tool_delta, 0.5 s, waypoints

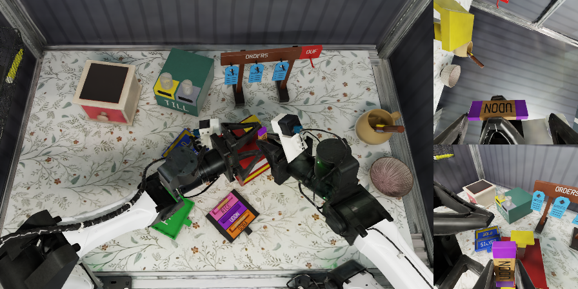R 114 672 298, -62 36 69, 76 8 64, 19. L 91 662 293, 87 -1 49, -16 -95 28, 86. Camera 928, 1 92 40, 100 -1 0

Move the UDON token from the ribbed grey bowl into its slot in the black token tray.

R500500500500500500487 L504494505501501501501
